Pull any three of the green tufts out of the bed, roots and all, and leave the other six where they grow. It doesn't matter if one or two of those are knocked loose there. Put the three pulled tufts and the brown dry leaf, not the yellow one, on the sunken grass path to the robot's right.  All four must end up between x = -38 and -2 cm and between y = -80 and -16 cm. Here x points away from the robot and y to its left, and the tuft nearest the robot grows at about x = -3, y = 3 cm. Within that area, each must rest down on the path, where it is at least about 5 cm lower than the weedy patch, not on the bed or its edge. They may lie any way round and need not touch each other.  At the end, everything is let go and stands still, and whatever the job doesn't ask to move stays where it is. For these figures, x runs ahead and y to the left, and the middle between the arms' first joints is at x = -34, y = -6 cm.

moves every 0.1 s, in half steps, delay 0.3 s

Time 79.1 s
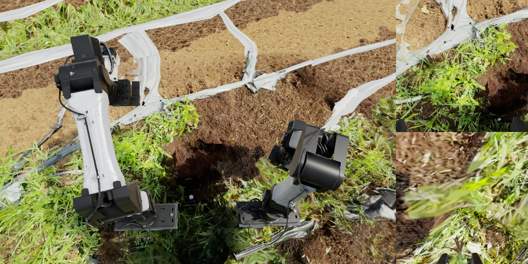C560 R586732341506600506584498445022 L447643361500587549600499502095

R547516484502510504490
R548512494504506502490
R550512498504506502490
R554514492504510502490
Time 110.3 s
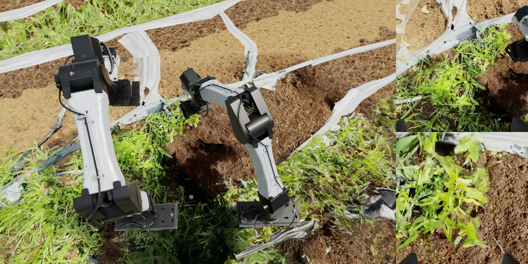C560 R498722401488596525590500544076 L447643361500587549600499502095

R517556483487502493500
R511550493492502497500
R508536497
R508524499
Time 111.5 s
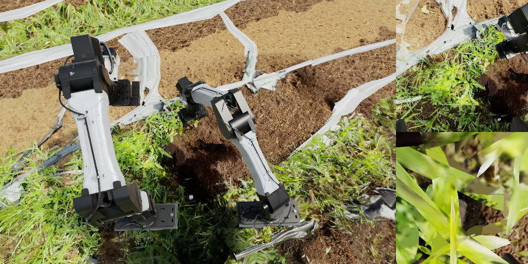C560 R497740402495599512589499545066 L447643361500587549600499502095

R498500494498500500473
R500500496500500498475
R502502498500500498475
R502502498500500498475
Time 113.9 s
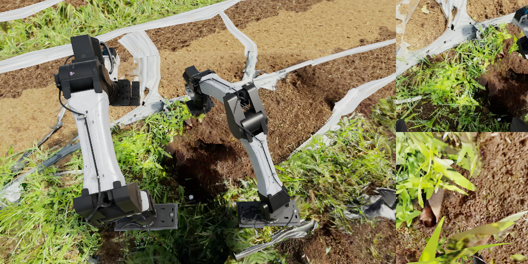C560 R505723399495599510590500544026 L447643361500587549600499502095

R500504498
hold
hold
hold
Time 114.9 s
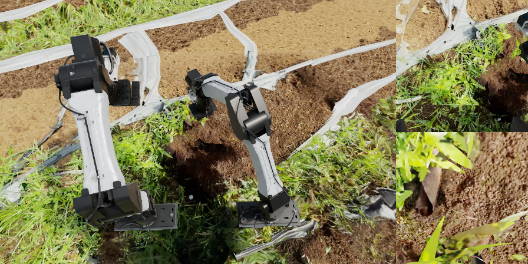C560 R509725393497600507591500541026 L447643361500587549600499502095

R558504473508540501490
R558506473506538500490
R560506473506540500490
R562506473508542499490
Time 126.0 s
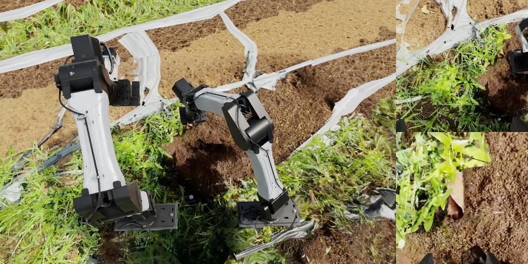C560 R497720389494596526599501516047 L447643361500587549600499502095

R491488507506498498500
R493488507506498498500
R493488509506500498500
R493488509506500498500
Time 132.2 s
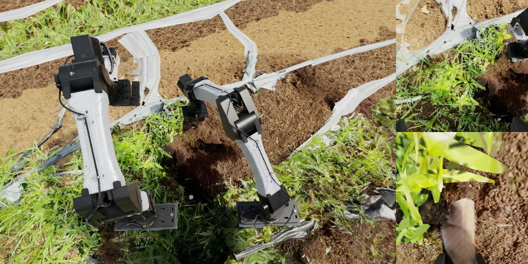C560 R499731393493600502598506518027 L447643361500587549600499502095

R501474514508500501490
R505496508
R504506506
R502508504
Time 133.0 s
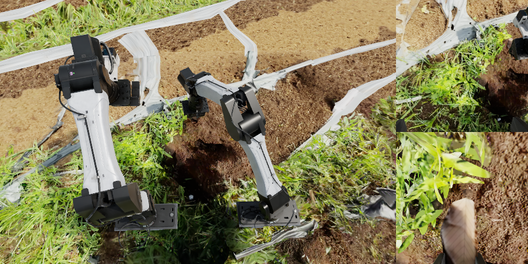C560 R499723395491599508598507519027 L447643361500587549600499502095

R498506500
R498506500
R498506500
R498506500
R498506500
R500506500
R525508484498510498490
R549510466498520498490
R572510450498528496490
R579486454504534498490
R570466470512536501490
R545464486514528505490
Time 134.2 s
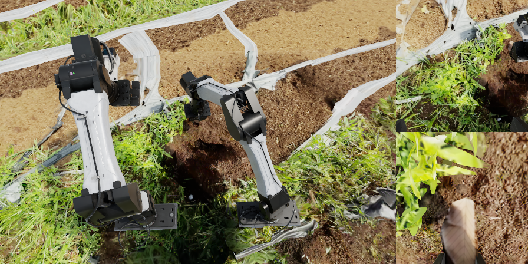C560 R503728391494600504599505515027 L447643361500587549600499502095

R549474480510528503490
R556486471508530501490
R571490456504534500490
R556484469506528500490
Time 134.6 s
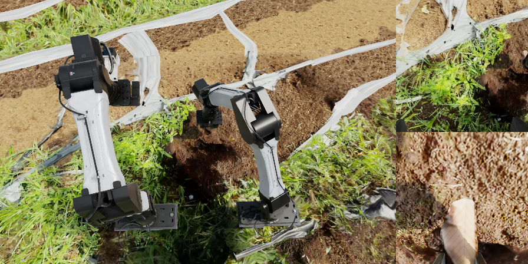C560 R514727384497600505600503501027 L447643361500587549600499502095

R554482474508528499490
R558484469508530499490
R573490454506534498490
R557490465506528498490
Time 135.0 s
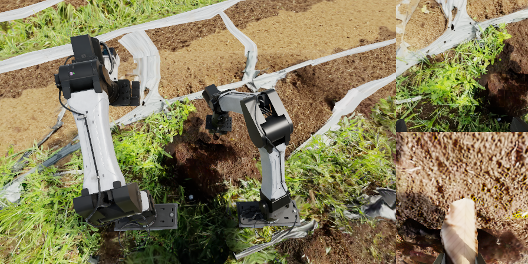C560 R524728377499600505599502488027 L447643361500587549600499502095

R558490467506528498490
R559494465506528500490
R572498452504532498490
R557494463504528498490
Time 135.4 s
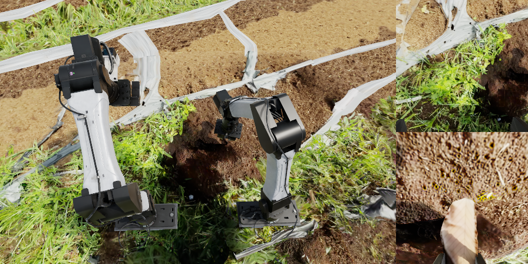C560 R534728371501600506597501474027 L447643361500587549600499502095

R555494465506526498490
R559498461506528498490
R572502448504532498490
R557500461504526496490
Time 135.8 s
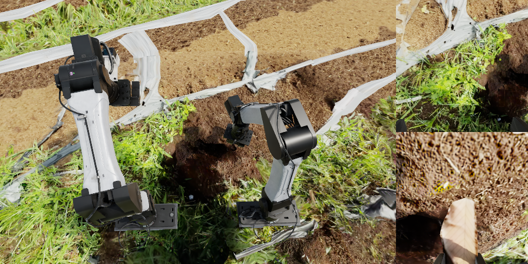C560 R543728365503600506592500462027 L447643361500587549600499502095

R555502461504526498490
R557504459504526500490
R570508444502530500490
R555504457502524500490
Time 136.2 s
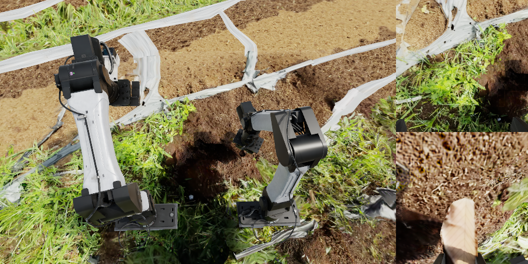C560 R553729358505600506586499450027 L447643361500587549600499502095

R549506460502522500490
R553508458502522502490
R566512443502526502490
R548508454502520502490
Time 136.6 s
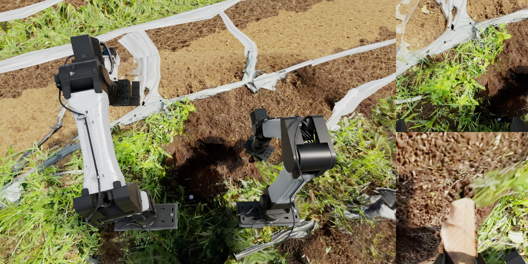C560 R562731352506600505578499438027 L447643361500587549600499502095

R543510456502516502490
R545512458502516502490
R560518443500522504490
R542512454500516504490
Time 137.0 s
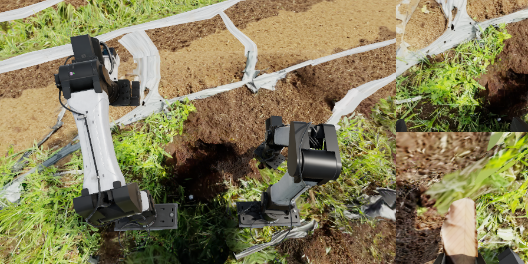C560 R572733345506600504568498427027 L447643361500587549600499502095

R539512459502514504490
R541514459504514504490
R554518445502520504490
R539514457502514504490
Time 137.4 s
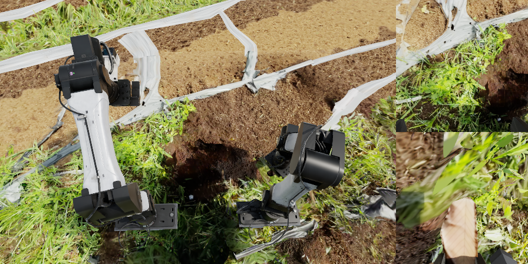C560 R582735337506600502558498418027 L447643361500587549600499502095

R535518461502510504490
R537526457500512504490
R545534442498520506490
R531526457500514504490
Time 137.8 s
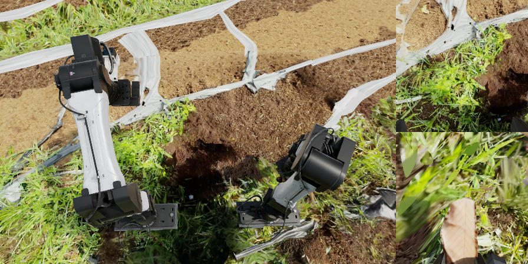C560 R591737331507600502546499411027 L447643361500587549600499502095

R525536466502508504490
R526548472502506502490
R531562461502512504490
R530572472502508502490
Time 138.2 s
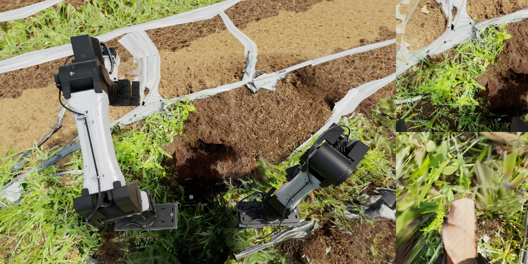C560 R600741324506600500535498406027 L447643361500587549600499502095

R527568488506500498490
R526562502507496493490
R527550508509494493490
R525534508509496493490
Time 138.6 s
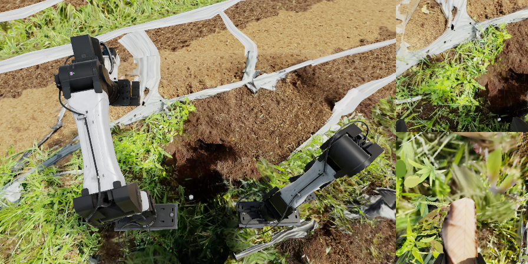C560 R603752316501600497527497404027 L447643361500587549600499502095

R517528507507498493490
R506524505506498496490
R498522502
R496520502
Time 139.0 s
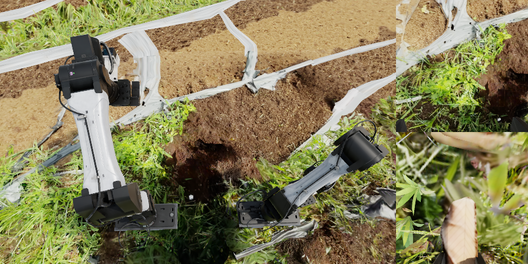C560 R607761316503600498529497404027 L447643361500587549600499502095

R498516502
R496516500
R494516498
R490514497
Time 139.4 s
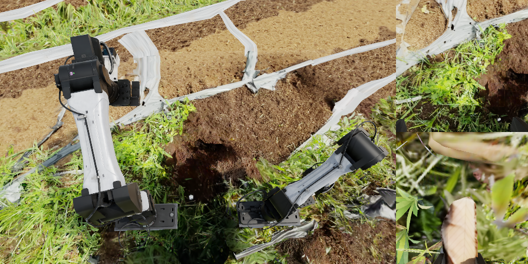C560 R608765316505600499529498404027 L447643361500587549600499502095

R490508497
R488504499
R488500499
R486500499
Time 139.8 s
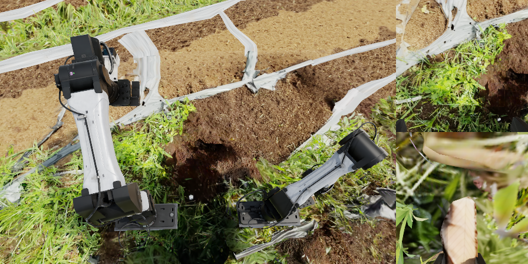C560 R609767316506600500529498404027 L447643361500587549600499502095

R484500497502498506490
R484500497502498506490
R486500497
R486500495
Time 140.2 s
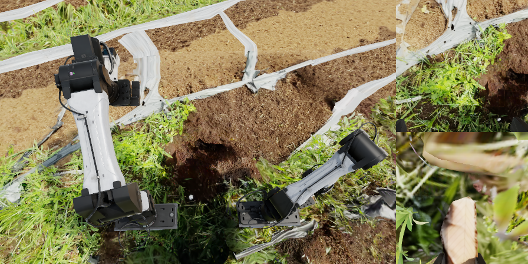C560 R609767317507600500529498404027 L447643361500587549600499502095

R488500497
R494500498
hold
hold
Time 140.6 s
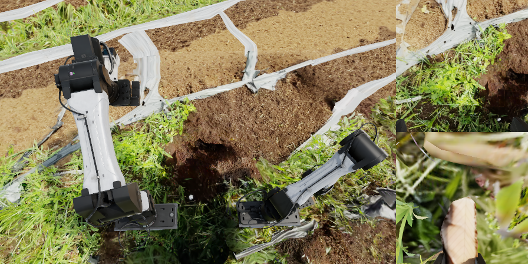C560 R608767316505600501530499405027 L447643361500587549600499502095

hold
R500500500498500500520
R500500498498500500520
R500500500500500500518
hold
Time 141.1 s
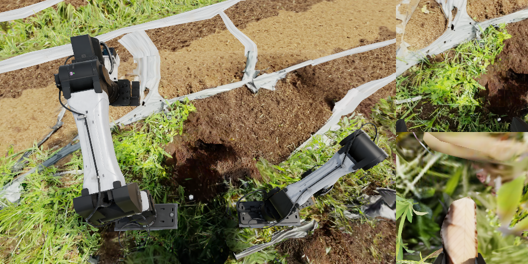C560 R607767316504600501530500405027 L447643361500587549600499502095

hold
hold
R502470500
R502440500
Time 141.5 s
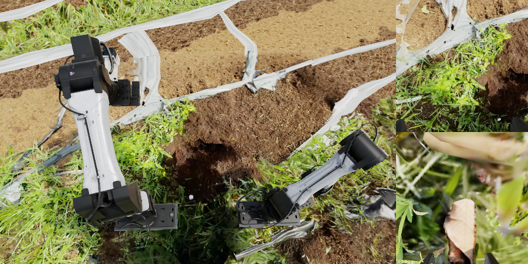C560 R607767316504600501530500405045 L447643361500587549600499502095

R496396506
R493370513502498496500
R474364520503490490500
R448370522503482488500
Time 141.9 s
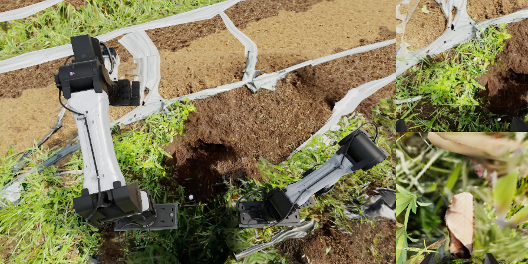C560 R607763316505600501530500405045 L447643361500587549600499502095

R435398517499482490500
R443422509497486492500
R463460493492496499500
R474488480490504503500
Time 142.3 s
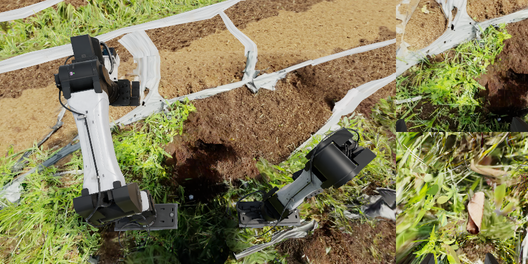C560 R607740324516598510539503408045 L447643361500587549600499502095

R486502477490506503500
R495500486494506500500
R499498492
R502498496
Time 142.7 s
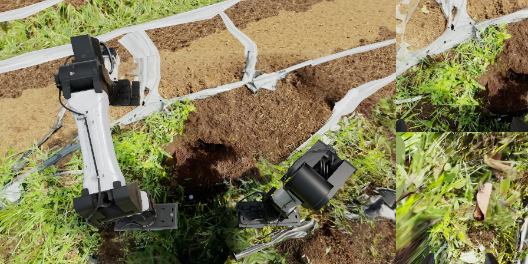C560 R602732325517598511545502410045 L447643361500587549600499502095

R504498498
R504498500
R504498500
hold
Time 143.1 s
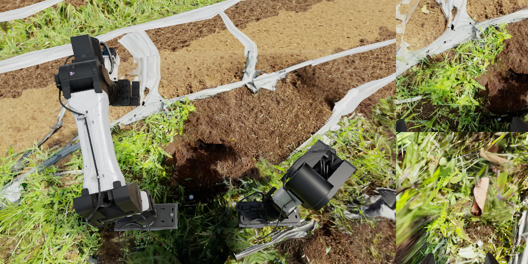C560 R601732324516598508543500410045 L447643361500587549600499502095

R502498502
hold
hold
hold
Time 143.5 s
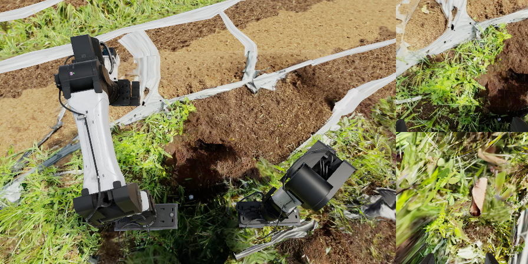C560 R601732323517598508542500409045 L447643361500587549600499502095

hold
hold
hold
hold
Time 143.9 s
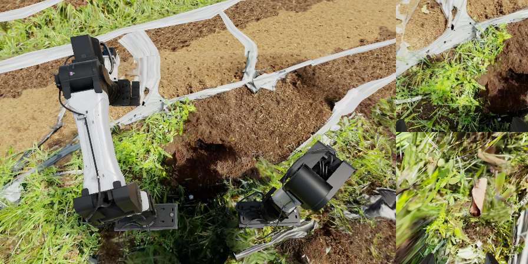C560 R601732323517598508542500409045 L447643361500587549600499502095

hold
hold
hold
hold
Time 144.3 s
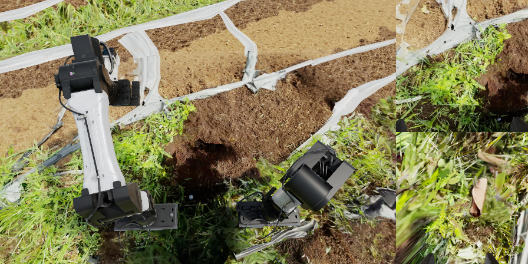C560 R601732323517598508542500409045 L447643361500587549600499502095

hold
hold
hold
hold
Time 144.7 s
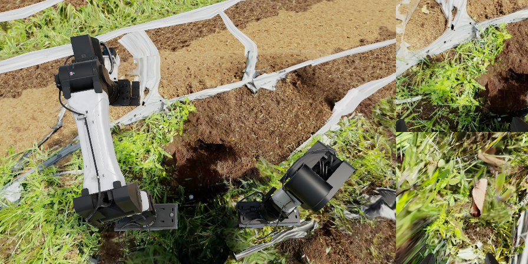C560 R601732324518598508542500409045 L447643361500587549600499502095

done
